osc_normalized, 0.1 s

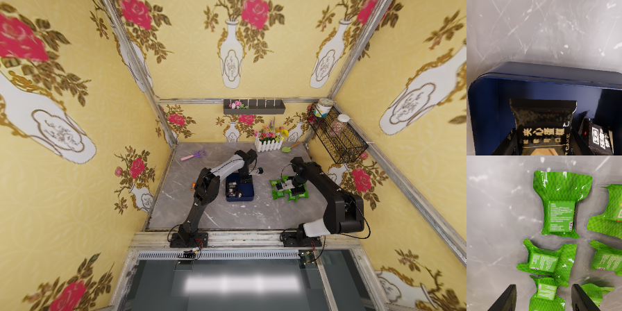R 242 -293 97, 0 -1 -100, 100 9 0, 48. L 332 -17 79, 1 -13 -99, -99 -12 1, 47. Camera -130 55 882, 64 1 -77, 0 -100 -1

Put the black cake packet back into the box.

[0.000, 0.000, 0.000, 0.000, 0.000, 0.000, -0.05, -0.001, 0.000, -0.040, 0.000, 0.000, 0.000, 0.07]
